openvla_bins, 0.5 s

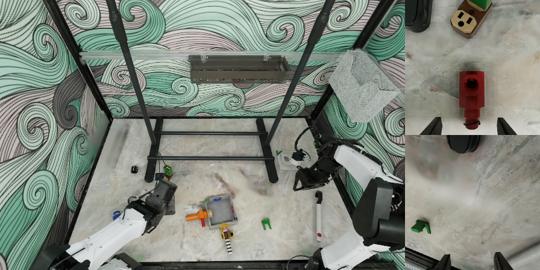R 382 206 785, -25 69 68, 94 1 34, 38. L -155 266 798, -4 15 99, 100 -5 5, 51. Camera 844, 1 -63 -78

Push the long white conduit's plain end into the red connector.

176 126 141 100 180 155 97 128 128 128 128 128 128 137
